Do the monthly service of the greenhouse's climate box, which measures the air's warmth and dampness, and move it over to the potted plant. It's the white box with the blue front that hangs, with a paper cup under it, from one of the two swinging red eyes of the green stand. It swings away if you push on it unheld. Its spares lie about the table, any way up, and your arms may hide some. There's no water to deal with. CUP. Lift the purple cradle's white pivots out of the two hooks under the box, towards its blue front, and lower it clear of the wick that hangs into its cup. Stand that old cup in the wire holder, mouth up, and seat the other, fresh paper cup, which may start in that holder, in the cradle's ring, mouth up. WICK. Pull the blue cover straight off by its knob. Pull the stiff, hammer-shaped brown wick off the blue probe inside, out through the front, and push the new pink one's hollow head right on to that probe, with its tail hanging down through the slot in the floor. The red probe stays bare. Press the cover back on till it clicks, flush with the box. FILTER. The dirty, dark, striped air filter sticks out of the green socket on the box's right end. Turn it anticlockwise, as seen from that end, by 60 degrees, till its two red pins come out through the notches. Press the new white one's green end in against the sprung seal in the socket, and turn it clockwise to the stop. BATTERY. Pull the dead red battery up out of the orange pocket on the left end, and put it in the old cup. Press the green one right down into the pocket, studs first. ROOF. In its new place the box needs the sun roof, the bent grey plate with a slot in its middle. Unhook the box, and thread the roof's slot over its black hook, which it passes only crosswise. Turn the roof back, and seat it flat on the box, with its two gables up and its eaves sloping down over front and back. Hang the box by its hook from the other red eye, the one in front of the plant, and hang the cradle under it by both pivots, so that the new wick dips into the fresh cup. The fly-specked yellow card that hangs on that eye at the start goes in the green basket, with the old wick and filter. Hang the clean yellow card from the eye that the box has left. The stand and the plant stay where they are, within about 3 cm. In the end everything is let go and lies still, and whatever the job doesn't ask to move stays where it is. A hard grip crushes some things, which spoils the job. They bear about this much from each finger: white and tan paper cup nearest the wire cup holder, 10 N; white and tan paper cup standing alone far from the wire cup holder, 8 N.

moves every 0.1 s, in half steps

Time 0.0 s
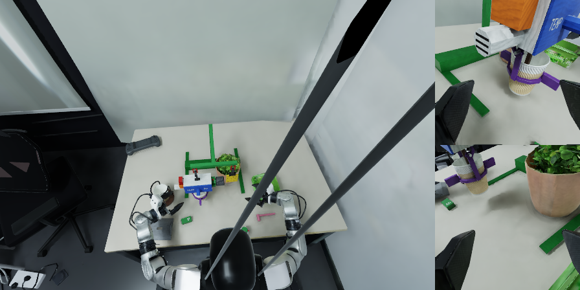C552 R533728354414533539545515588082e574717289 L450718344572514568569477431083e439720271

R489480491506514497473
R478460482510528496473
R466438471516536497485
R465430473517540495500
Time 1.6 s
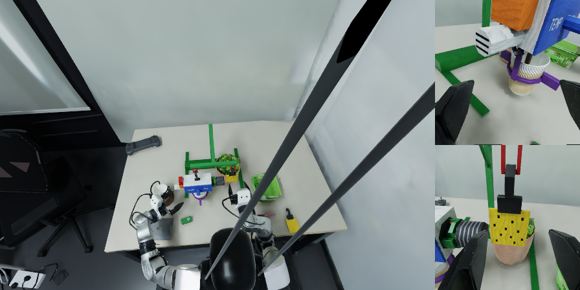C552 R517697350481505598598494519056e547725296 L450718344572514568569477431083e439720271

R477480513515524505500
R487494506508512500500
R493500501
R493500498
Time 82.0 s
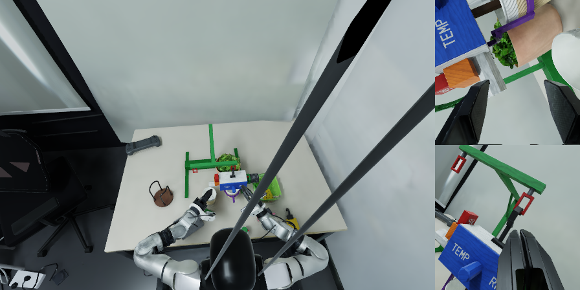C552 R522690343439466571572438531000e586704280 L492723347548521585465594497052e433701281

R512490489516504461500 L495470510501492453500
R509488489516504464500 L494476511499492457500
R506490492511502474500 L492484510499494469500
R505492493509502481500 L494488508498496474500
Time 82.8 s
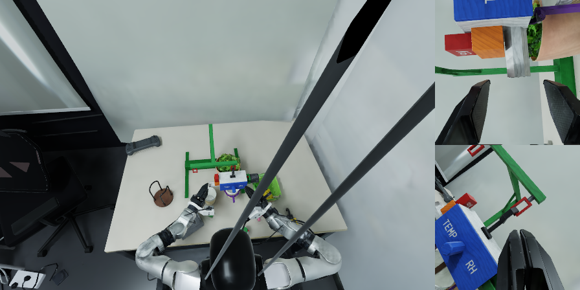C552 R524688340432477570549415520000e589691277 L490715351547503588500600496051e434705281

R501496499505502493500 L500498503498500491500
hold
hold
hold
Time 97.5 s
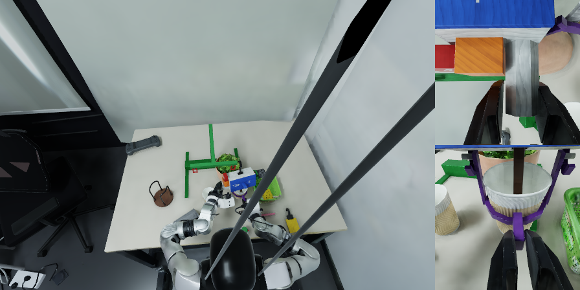C552 R528733347468535588594499535009e581713281 L506716356530532590513592464024e451710298

R503490489
R503488489
R502488487
R502488487
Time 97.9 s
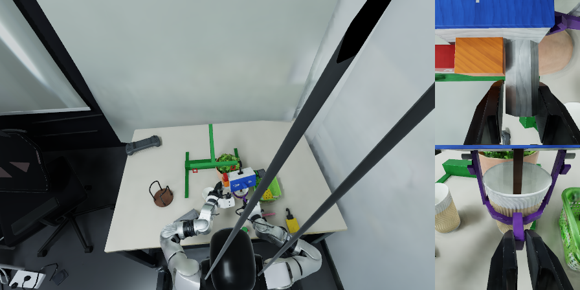C552 R529732345468535588594499535009e582712280 L506716356530531590513592464024e451710298

R503490489
R503490489
R504488486
R503488489
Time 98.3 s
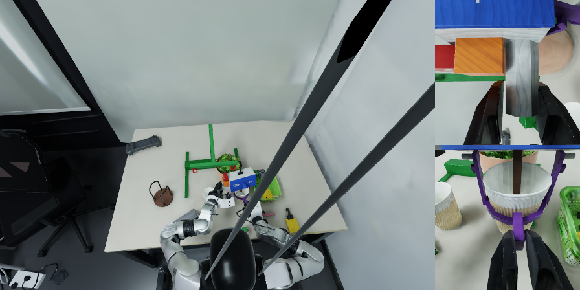C552 R530732343468535588594499535009e583711279 L506716356530532590513592463024e451710298

R500490494
R499494499
R500494500
R499494499
R499494499
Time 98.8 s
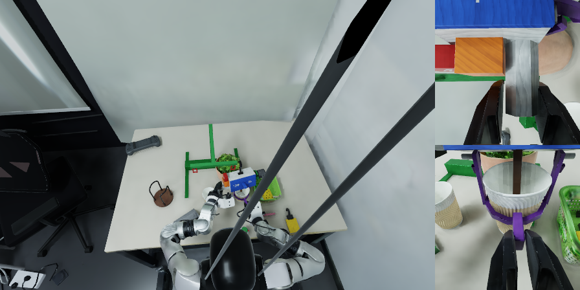C552 R530731342468535588594499535009e584710278 L506716356530532590513592463024e451710298

R500494500
R501494501
R500494503
R500496503
R499496501
R499496501
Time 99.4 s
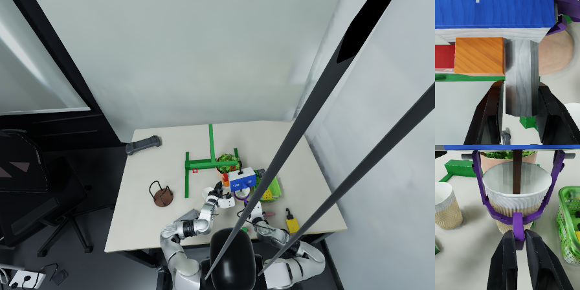C552 R530731342468535588594499535009e584710278 L506716356530531590513592464024e451710298

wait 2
R502510496
R502524490
R502534487
R504544486
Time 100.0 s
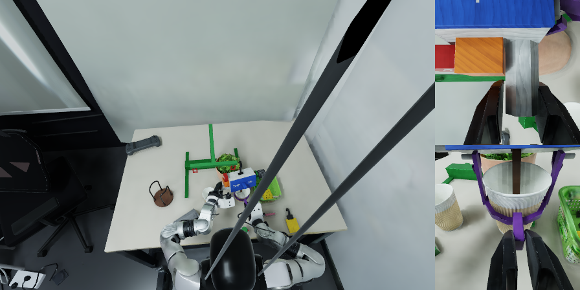C552 R530732341467531589594500534009e584712276 L506717356530532590512592463024e451710298

R505552482496498496492
R507556481493498495492
R508552476493498495492
R513548472492498494492
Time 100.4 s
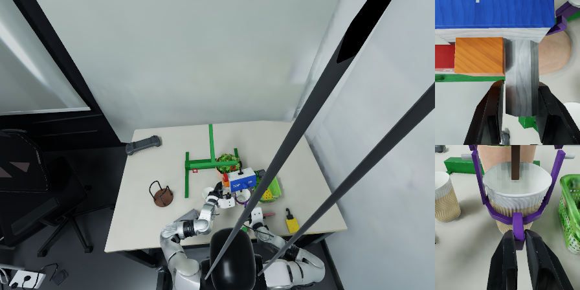C552 R531738339467531589594500534009e584713272 L506716356530532590512592463024e451710298

R517534465492498494492
R520522463492496494492
R522510461492496494492
R520502463493494495492
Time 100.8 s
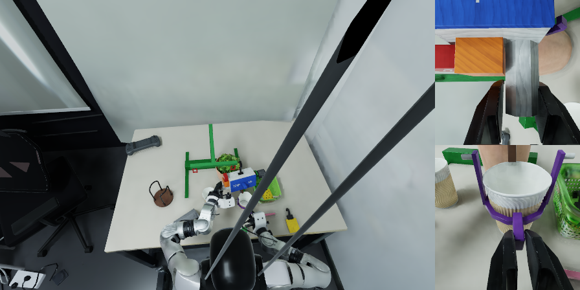C552 R535740334467533588594498535009e586710268 L506716356530532590512592463024e451710298

R520500463493496495492
R522502461492496497492
R523502460492496497492
R526502460492496497492
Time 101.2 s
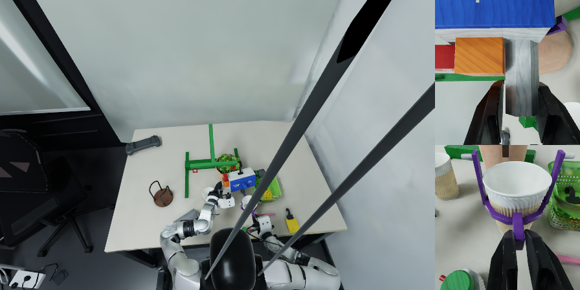C552 R540738328466535587593497537009e589701264 L506716356530532590513592463024e451710298

R530502459493498495492
R533502459493500495492
R539502457493502495492
R542502457494504497492
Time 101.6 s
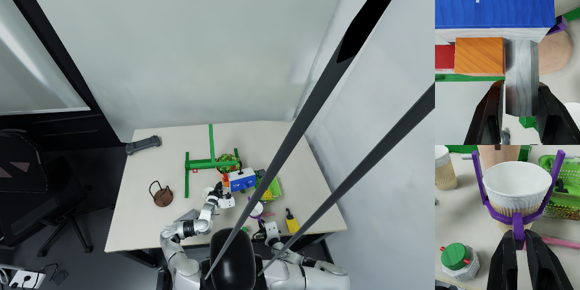C552 R546737322467538587593496537009e590691263 L506716356530532590513592463024e451710298

R547500460494506497492
R553500463494508497492
R558498466493510498492
R560496468493512501492
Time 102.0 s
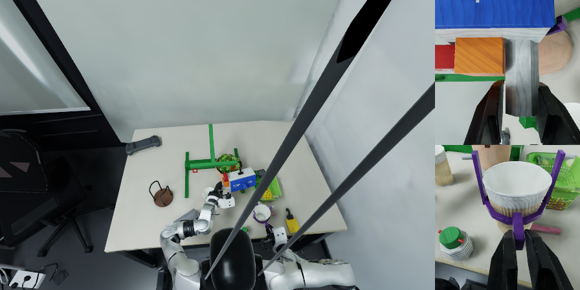C552 R552735317469538587593496535009e589681266 L506716356530532590513592463024e451710298

R565498471491516502492
R571502471489518502492
R578508478488524505492
R583514484488528505492
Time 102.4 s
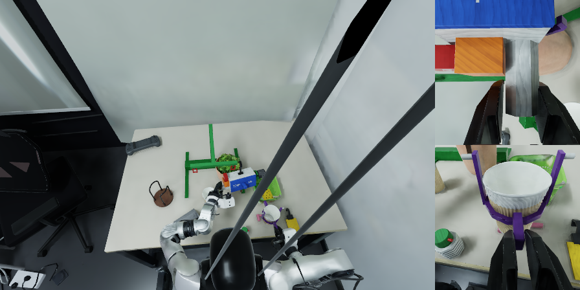C552 R562731314474536589596502527009e587676272 L506716356530532590513592463024e451710298

R592522495490532504492
R600530504490534501492
R592532503489532499492
R593530505489528497492
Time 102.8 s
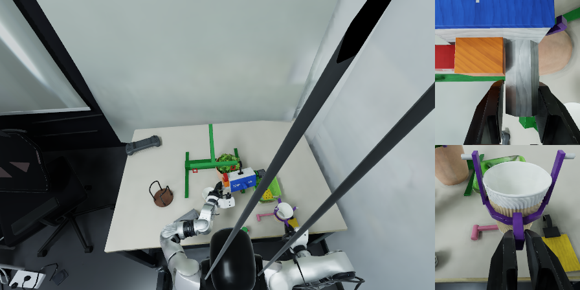C552 R574732317486535593599508512009e587677271 L506716356530532590513592463024e451710298

R593522508490524495492
R606520510489526494492
R581520500488520492492
R582530501488522489492
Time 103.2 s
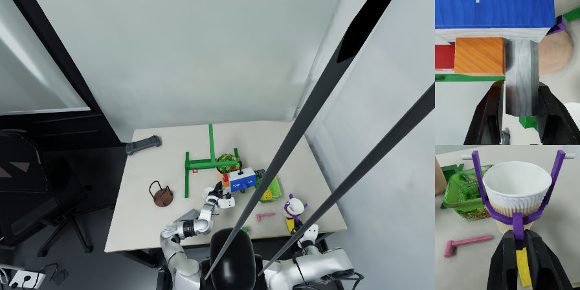C552 R586732322495534594600509502009e587677271 L506716356530532590513592463024e451710298

R582540510491518487492
R595542522495520486492
R573538509491514487492
R568542509491514487492
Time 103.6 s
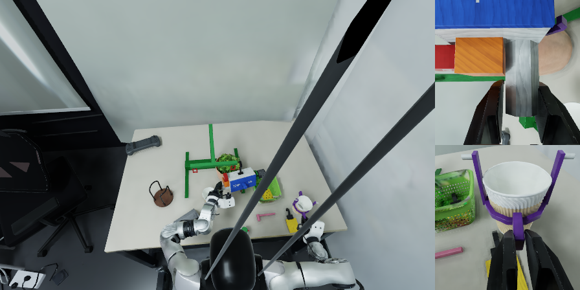C552 R597735327505531595600505493009e589682266 L506716356530532590513592463024e451710298

R570548515491514487492
R577552517494516487492
R561568502486510488492
R543580488485508489492
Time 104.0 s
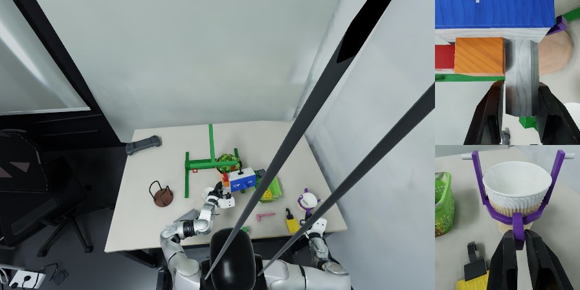C552 R604740333511526596599503487009e590692262 L506716356530532590513592463024e451710298

R529570479483506493492
R522564477483504493492
R521556478486504494492
R517560480488504495492
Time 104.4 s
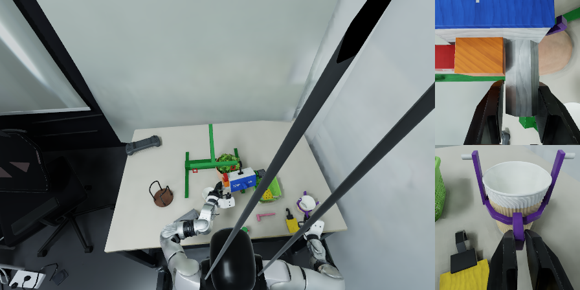C552 R605748332512527595599502487009e589700261 L506716356530532590513592463024e451710298

R518548478486502494492
R518542478486502496492
R518538481487502498492e493520490
R515542481487504498492e493522490
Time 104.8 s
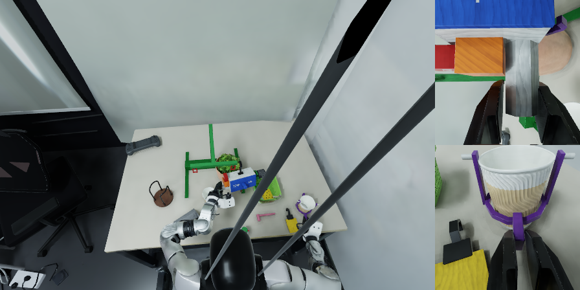C552 R605752332512529595599501487009e588704261 L506716356530532590513592463024e451710298

R516536482489504497492
R518532484490504495492
R516534482489504497492
R516534482489504497492
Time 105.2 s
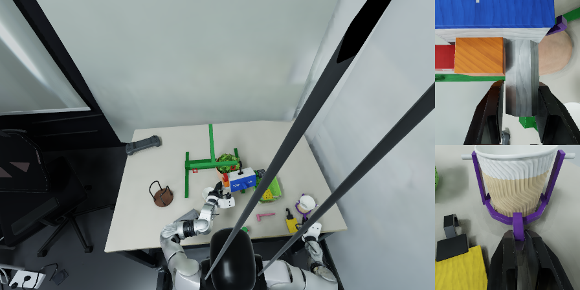C552 R606754332512528595599500487009e587708260 L506716356530532590513592463024e451710298

R515530481489502497492
R514528479487504498492
R514522479487504498514
R514520479489504499511
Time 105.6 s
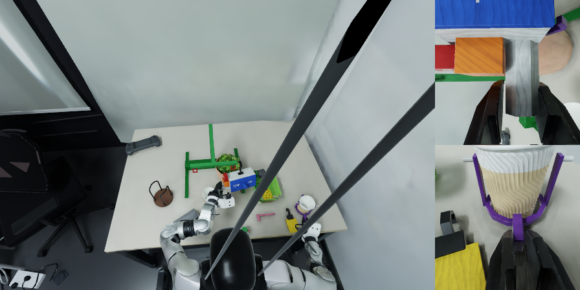C552 R606755332513528595599500487014e587709260 L506716356530532590513592463024e451710298

R515520481490502498508
R515520481489502497500
R512518484490504498500
R506512489493502501500
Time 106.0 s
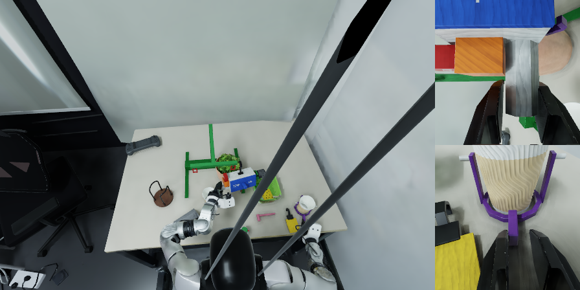C552 R607758330513532594599499487018e587708260 L506716356530532590513592463024e451710298

R506504495
R503502497
hold
hold
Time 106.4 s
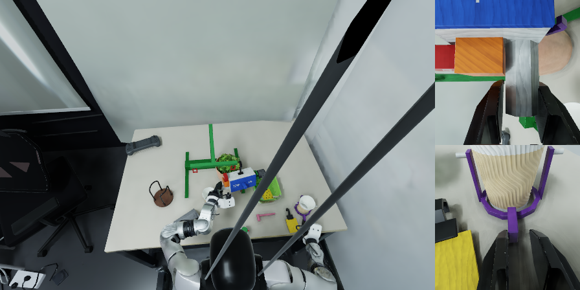C552 R607758330513533594599499486018e587708260 L506716356530532590513592463024e451710298

R498492480
R494484460
R478472463506496497500
R463460483514490498500
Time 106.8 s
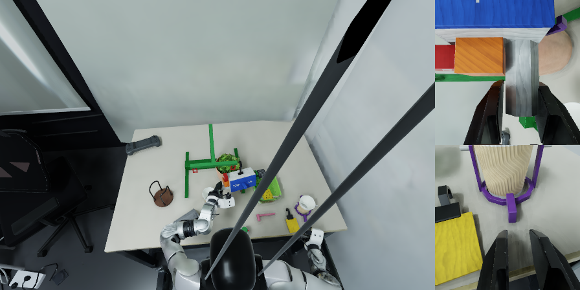C552 R606756323513534593599497487018e588704256 L506716356530532590513592463024e451710298

R450456505519484494522
R445456517519480491522
R442460523520478490513
R441464521518478490500
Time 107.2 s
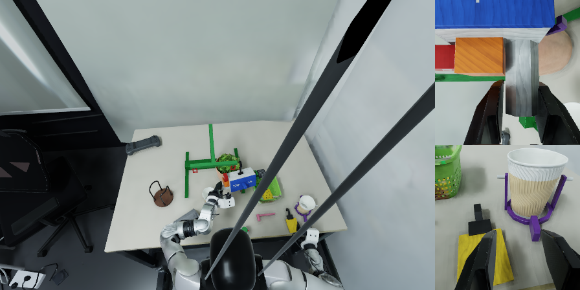C552 R599749325506524597600492496040e588703256 L506716356530532590513592463024e451710298

R441466521518478490500
R438466521518478490500
R440464520519478491500
R440464520519476491500
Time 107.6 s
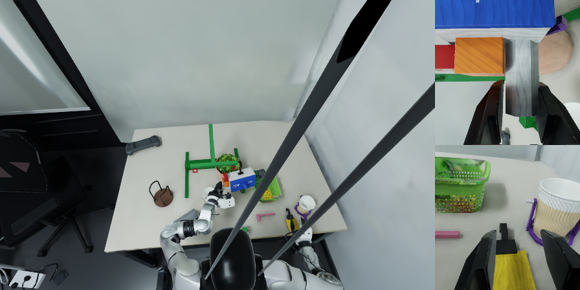C552 R589744329495514599599485507040e588703257 L506716356530532590513592463024e451710298

R440464520518476490500
R440464520518478490500
R440464520518478490500
R440464520517478492500
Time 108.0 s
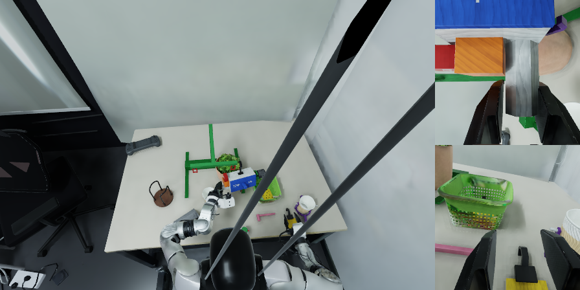C552 R580738332484506599596477517040e588703259 L506716356530532590513592463024e451710298

R440462520519476491500
R440462520519478491500
R441462521518478490500
R440462520518478490500
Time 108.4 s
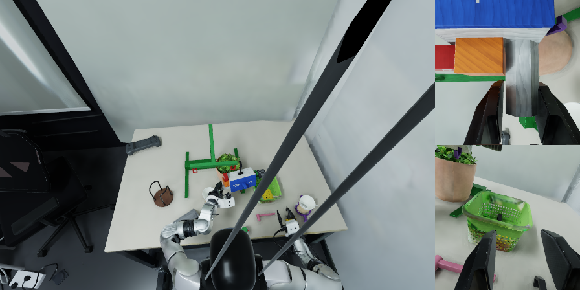C552 R571732336472498596591469526040e589703261 L506716356530532590513592463024e451710298

R441460521518478490500
R440460520519478491500
R442460520519478491500e497512511
R442460520519478491500
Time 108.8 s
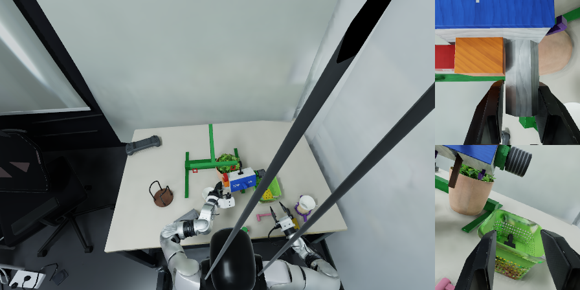C552 R562727339460492591585461534040e588704264 L506716356530532590513592463024e451710298

R441458518519478491500
R440458520520478490500
R440460517519478491500
R441460518520478493500
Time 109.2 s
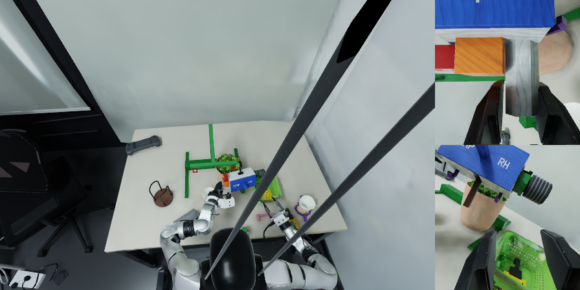C552 R552721342448486584577451540040e588705267 L506716356530532590513592463024e451710298

R441458518520478493500
R440460517519478491500
R444464516518478490500
R441464515516478491500
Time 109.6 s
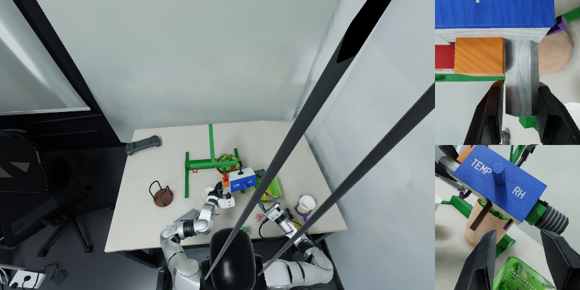C552 R543715346437482575569442544040e587707272 L506716356530532590513592463024e451710298

R441462515517478492500
R444464516516480491500
R444464516517480492500
R444464516519478491500
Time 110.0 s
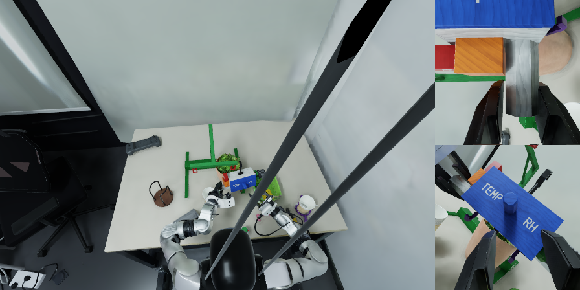C552 R534710349427479565560434546040e585708278 L506716356530532590513592463024e451710298

R461474511513486494500
R480484505506492497500
R492488500
R493484498506496503500
